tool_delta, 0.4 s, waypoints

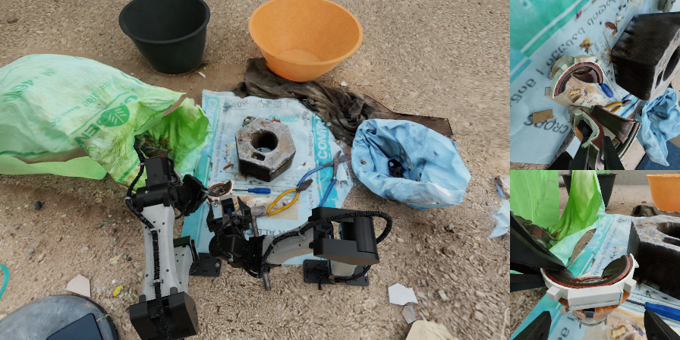R -72 772 322, -29 20 94, 96 1 29, 82. L -129 747 348, 49 75 44, 45 -65 61, 13. Camera 894, 2 87 50, 100 -2 0

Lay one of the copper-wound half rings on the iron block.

R502498522501500499501 L500500500500500500487
